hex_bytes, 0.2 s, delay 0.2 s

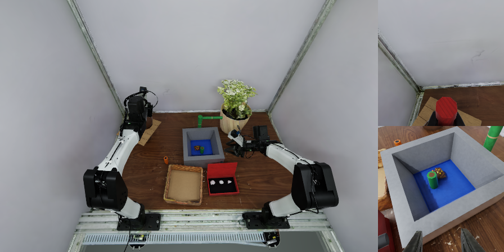R 212 726 460, -79 53 30, 39 6 92, 45. L -249 530 616, -16 26 95, 96 27 9, 17. Camera 873, -1 76 65, 100 1 0

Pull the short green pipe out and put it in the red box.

92C7928B67195C48C0844800800800800800800FFF
